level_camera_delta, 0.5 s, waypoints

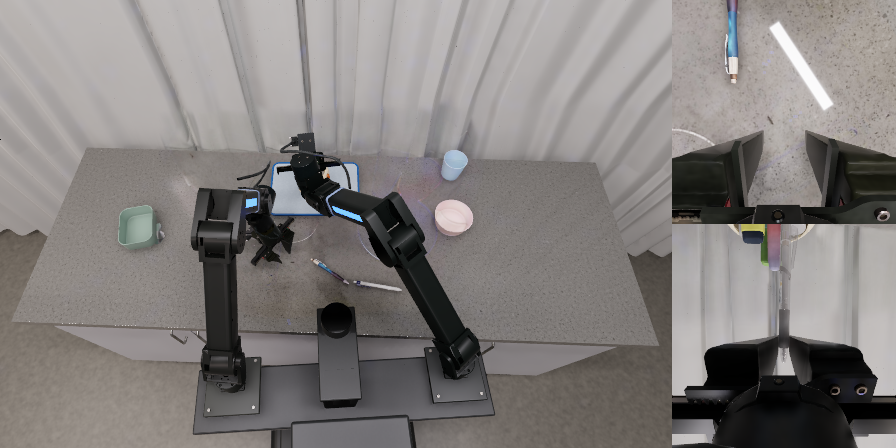R -83 893 730, -13 35 93, -99 0 -13, 10. L -149 1057 481, 28 94 -19, -58 1 -81, 36. Camera 1116, 0 87 49, 100 0 0

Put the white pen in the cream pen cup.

R502565512497501499490 L500500500500500500501
